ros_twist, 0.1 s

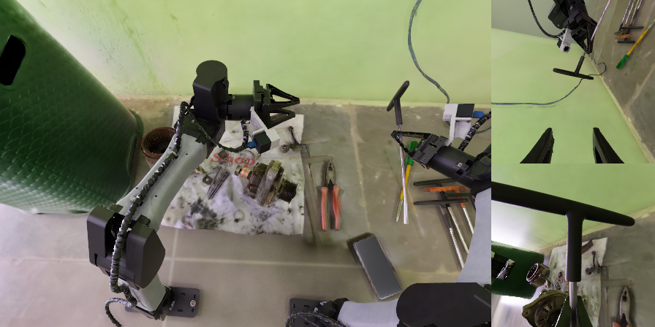R 433 -329 267, 68 64 -36, 21 -63 -75, 5. L 454 -73 319, 11 -99 -5, -19 3 -98, 39. Camera 148 2 756, 35 4 -93, 8 -100 -1

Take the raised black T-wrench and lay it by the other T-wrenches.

right_twist: {linear: {x: -0.010, y: -0.245, z: -0.081}, angular: {x: -0.60, y: -0.16, z: -0.20}}
right_gripper: {position: 0.000}
left_twist: {linear: {x: 0.030, y: 0.066, z: 0.012}, angular: {x: 0.04, y: 0.45, z: 0.35}}
left_gripper: {position: 0.040}
